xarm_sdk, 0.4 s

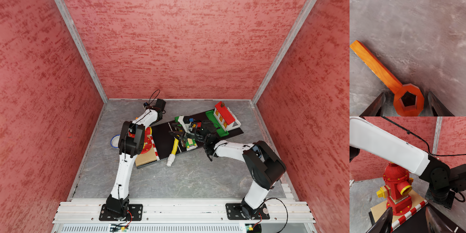R 343 60 214, 31 95 -4, 95 -31 -1, 46. L 554 210 17, 47 34 -82, 59 -81 1, 59. Camera -119 58 886, 63 -1 -78, -1 -100 1
right.set_servo_cartesian([342.8, 59.9, 214.2, -169.5, -87.8, 61.7])
right.set_gripper_position(416)
left.set_servo_cartesian([553.5, 209.7, 16.8, 179.6, -35.3, 36.6])
left.set_gripper_position(535)

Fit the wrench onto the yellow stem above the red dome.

right.set_servo_cartesian([343.0, 60.1, 214.0, -169.1, -87.7, 61.2])
left.set_servo_cartesian([553.4, 209.8, 16.6, 179.7, -35.2, 36.6])
left.set_gripper_position(163)
